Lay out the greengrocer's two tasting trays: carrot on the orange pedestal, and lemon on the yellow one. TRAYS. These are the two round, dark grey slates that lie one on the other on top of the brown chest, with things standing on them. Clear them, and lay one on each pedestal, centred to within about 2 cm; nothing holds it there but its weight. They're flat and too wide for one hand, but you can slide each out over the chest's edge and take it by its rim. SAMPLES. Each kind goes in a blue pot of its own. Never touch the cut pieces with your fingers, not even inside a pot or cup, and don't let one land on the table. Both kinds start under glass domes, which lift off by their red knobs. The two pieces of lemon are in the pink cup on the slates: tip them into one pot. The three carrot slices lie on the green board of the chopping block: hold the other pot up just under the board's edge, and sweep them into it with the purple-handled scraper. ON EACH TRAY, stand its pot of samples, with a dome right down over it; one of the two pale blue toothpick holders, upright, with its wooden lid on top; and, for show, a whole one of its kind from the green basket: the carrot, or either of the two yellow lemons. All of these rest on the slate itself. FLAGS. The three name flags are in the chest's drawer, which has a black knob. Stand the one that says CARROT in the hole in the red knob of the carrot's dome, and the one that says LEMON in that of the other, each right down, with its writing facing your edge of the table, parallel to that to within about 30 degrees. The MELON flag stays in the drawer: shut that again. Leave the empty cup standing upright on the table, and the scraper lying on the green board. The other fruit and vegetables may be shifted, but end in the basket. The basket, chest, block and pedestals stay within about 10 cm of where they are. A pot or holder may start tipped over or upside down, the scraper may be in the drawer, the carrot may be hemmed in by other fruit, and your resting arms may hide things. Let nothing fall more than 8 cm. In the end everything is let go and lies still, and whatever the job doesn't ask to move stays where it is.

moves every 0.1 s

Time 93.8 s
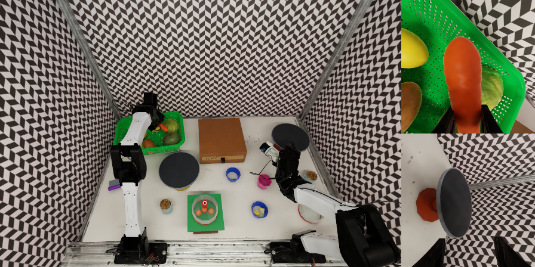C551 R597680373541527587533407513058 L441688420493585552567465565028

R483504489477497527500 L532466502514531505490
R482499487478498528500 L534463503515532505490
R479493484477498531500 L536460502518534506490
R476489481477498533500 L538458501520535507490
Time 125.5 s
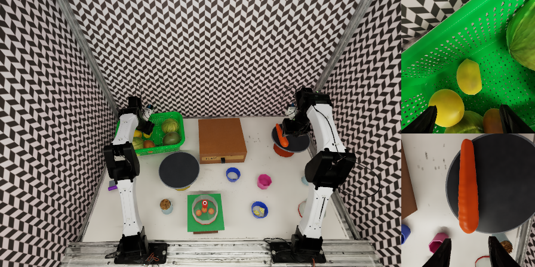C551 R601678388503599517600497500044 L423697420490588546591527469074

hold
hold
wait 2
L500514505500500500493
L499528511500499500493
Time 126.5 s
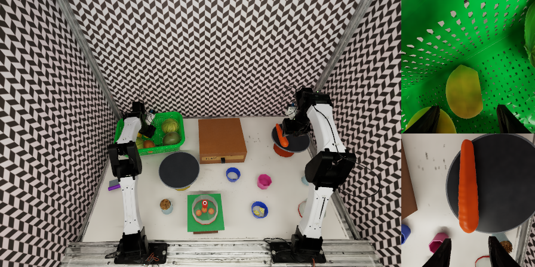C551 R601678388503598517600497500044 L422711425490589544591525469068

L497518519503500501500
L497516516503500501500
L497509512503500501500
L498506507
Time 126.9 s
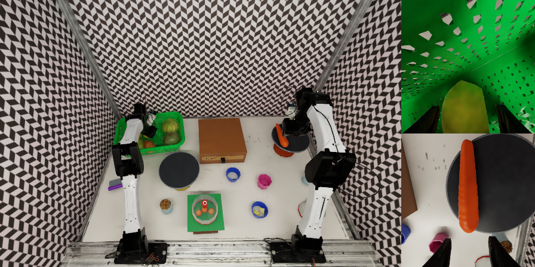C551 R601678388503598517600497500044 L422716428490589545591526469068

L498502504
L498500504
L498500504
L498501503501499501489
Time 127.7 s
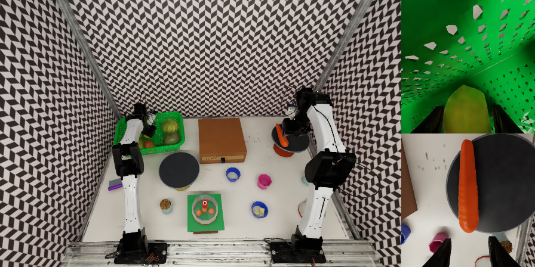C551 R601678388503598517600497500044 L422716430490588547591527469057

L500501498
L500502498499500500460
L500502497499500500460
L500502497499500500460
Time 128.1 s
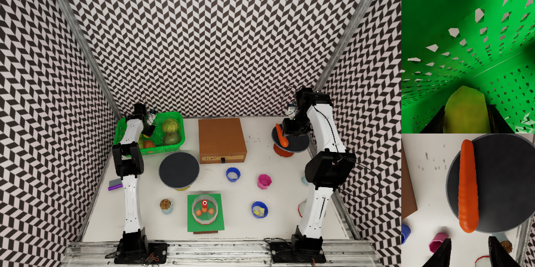C551 R601678388503598517600497500044 L422716430490587547591527470044

L500502497499500500460
L500502496498500500460
L500501496498500500460
L500486496499500500490
L501471495501500500490
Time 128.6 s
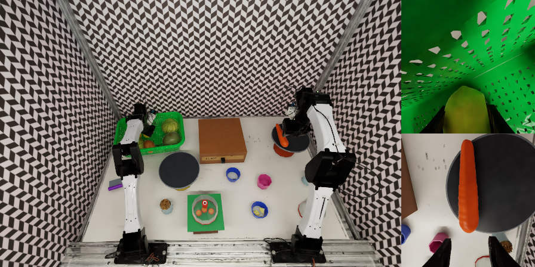C551 R601678388503598517600497500044 L422716430490587548591527470044

L500454495503500500490
L501437496505500500490
L500438501507500501490
L499443506509500501490
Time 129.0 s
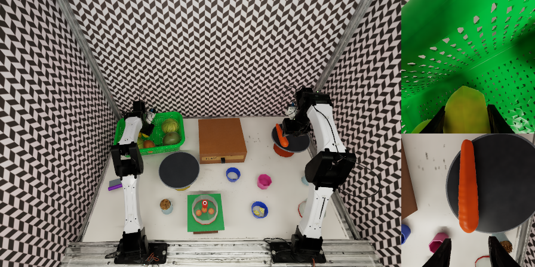C551 R601678388503598517600497500044 L422710428490589545591526469044

L500455506508500501490
L500466505507500501490
L499470506507500500490
L499469507507500501490
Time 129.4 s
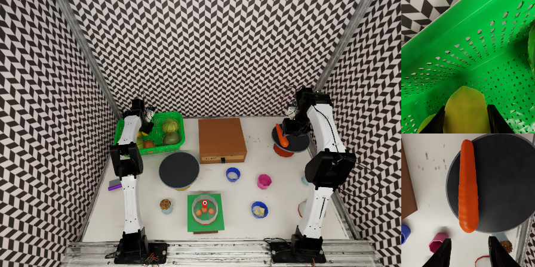C551 R601678388503598517600497500044 L422707428490588546591527469044

L499471507507500500490
L500476506506500500490
L500485503504500500490
L500495502
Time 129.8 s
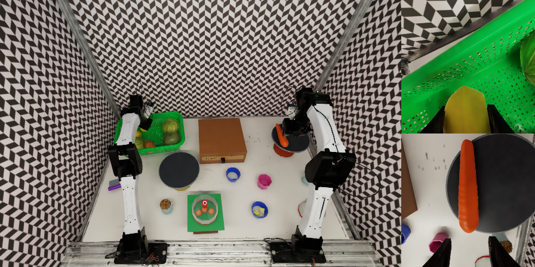C551 R601678388503598517600497500044 L422699429489585551591529471044

L500503502
L500507501
L500507501
L500507501
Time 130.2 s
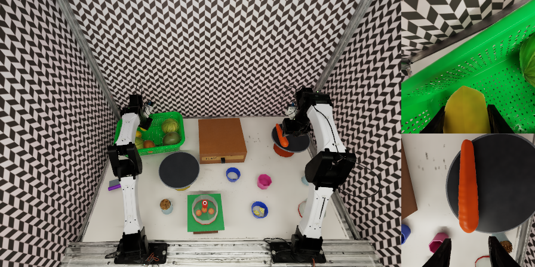C551 R601678388503598517600497500044 L422698429489585552591530471044

L500507500
L500507499
L500507499
L500508499
L500508499
L500507499
L500507499
L500507499
L500507499
L500507499
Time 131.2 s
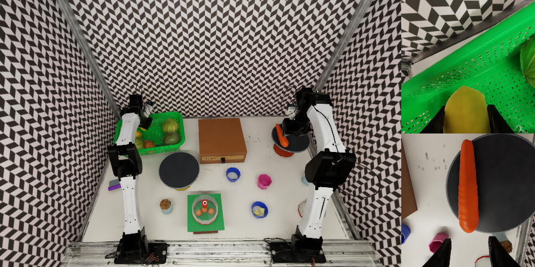C551 R601678388503598517600497500044 L422698430489584553591530471044

L500506499
L500504499
L500502499
hold
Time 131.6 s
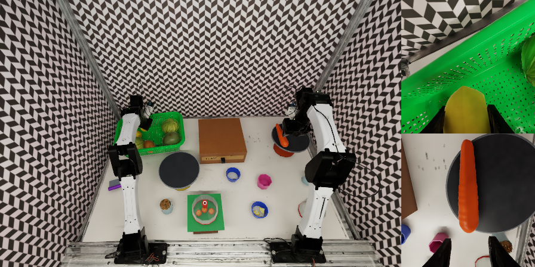C551 R601678388503598517600497500044 L422700430489585552591530471044

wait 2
L511490488499499499490
L522481478499498498490
L536465465499497497490
L545438464505496498490
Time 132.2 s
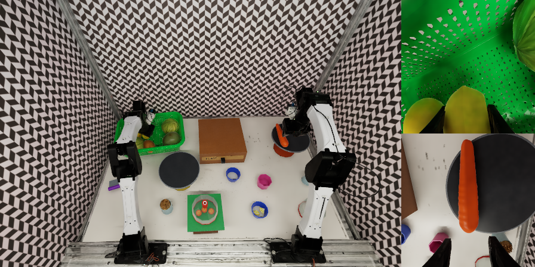C551 R601678388503598517600497500044 L426705419490591541593523471044

L553423462510496498490
L554425458510496497490
L550438453508494497490
L547450451505493497490
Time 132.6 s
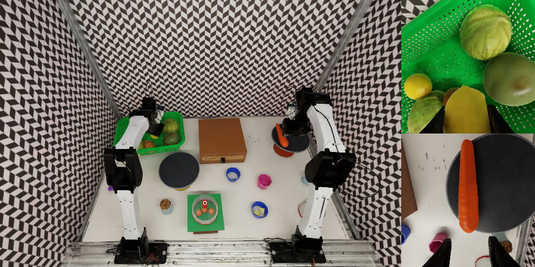C551 R601678388503598517600497500044 L444687405492589545594522474044

L546460447503493497490
L547463444502493497490
L547466440502493497490
L546467439502492496490
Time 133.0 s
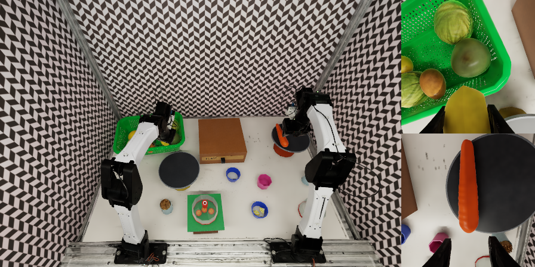C551 R601678388503598517600497500044 L461680388493589544595519477044

L545473437501491496490
L544479437501491496490
L544489437500490496490
L543497437500489496490
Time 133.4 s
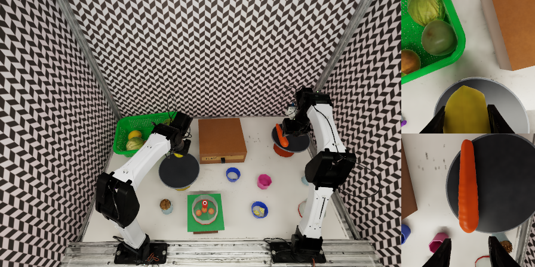C551 R601678388503598517600497500044 L479677369495590543597515480044

L535506449500489496490
L526513459501489497490
L511518478502490498490
L501519492504492498490
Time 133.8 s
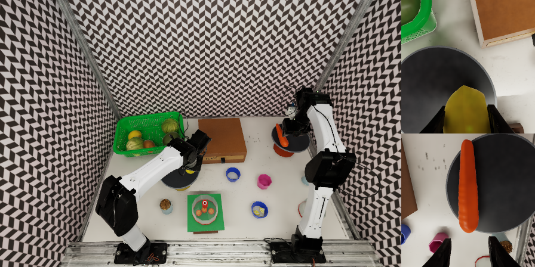C551 R601678388503598517600497500044 L489686355494593537598513485044

L498513502506495498490
L499508505507497498490
L501499506507498498490
L500499505505499499490
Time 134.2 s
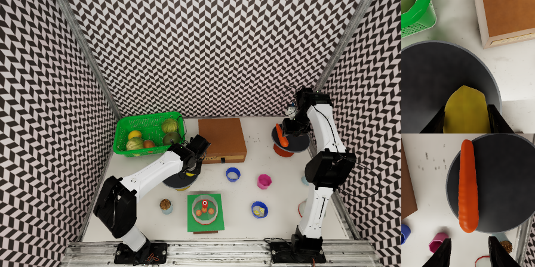C551 R601678388503598517600497500044 L489689355494592540599512488044

L500499504504499500490
L500499502503500500490
hold
hold
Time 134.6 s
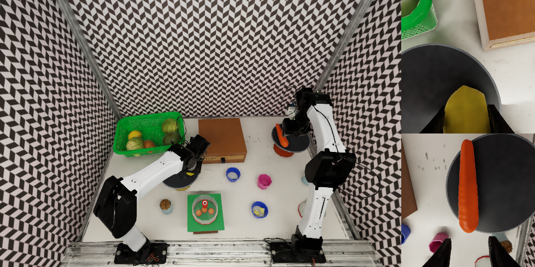C551 R601678388503598517600497500044 L489689356494591541599511489044

hold
hold
L500499500502500500514
L500499500502500500514
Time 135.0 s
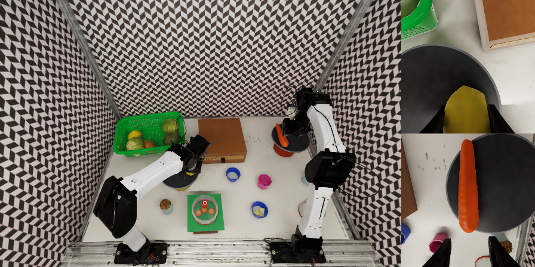C551 R601678388503598517600497500044 L489689356494591541599511489050

L500499500502500500513
L499497500
L500495500
L499496500
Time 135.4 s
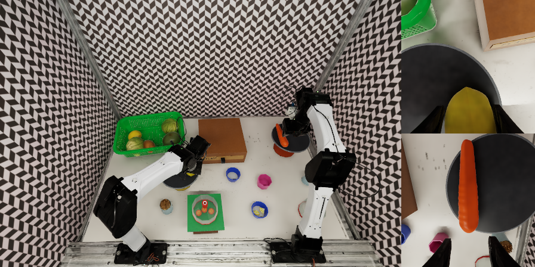C551 R601678388503598517600497500044 L489690356494591542599511489057

L499485496
L499474492
L499464488
L501457487
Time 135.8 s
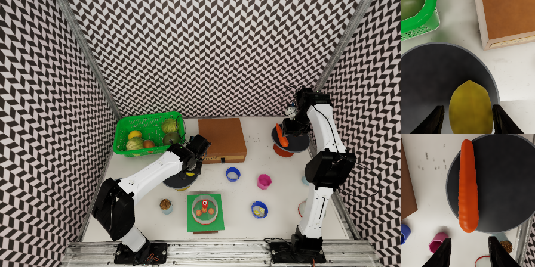C551 R601678388503598517600497500044 L489685354494590542599512490057

L504457484501504499500
L506460480500507500500
L516467476499516499500
L525471473499524498500
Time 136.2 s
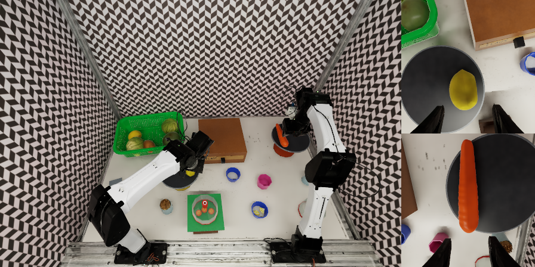C551 R601678388503598517600497500044 L493674350499589545598510482057

L533478472499531496537
L539483472500536495537
L544489474500538494519
L549494476501539492500
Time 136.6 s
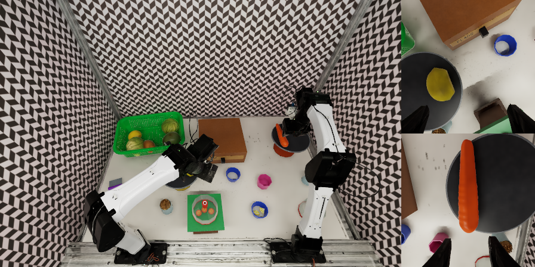C551 R601678388503598517600497500044 L503670342516589542588507453093

L551504477501540492500
L552510477501540492500
L553514478502540491500
L555515480502539491500
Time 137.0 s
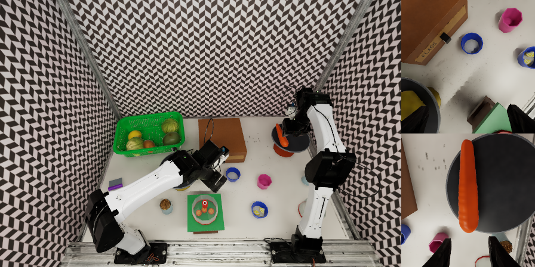C551 R601678388503598517600497500044 L516674336534588534567503426093

L555521481502538491500
L555525480502537491500
L554527479502537491500
L553526478502536491500
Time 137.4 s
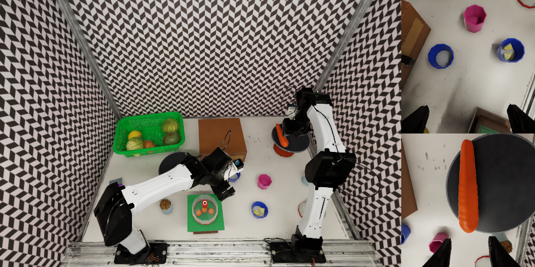C551 R601678388503598517600497500044 L530683330547586521540501408093

L554526477502536490500
L553527475501536490500
L552529472501536490500
L552530471501536489500
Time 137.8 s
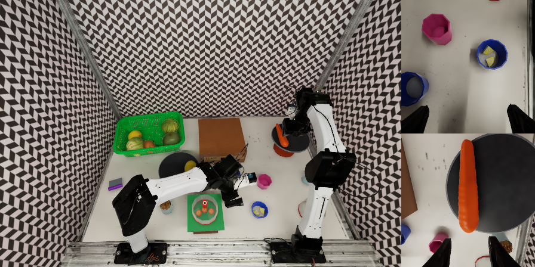C551 R601678388503598517600497500044 L543695324554584505510500401093

L550527470501535489500
L549522471501534488500
L538507480501525489500
L528495487501517489500
